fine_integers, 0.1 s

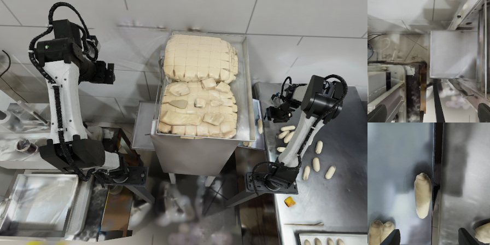R 353 -395 89, 5 20 -98, 2 -98 -20, 59. L 273 363 487, 45 2 -89, 1 -100 -2, 94. Camera -183 43 1047, 46 2 -89, 5 -100 0
35294,-39450,8892,-29389,-255,-715,5866,27289,36282,48699,-30379,-158,-7241,9400

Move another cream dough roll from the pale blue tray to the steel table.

35524,-37091,8325,-28772,-43,-177,5950,27277,36271,48718,-30379,-156,-7251,9400
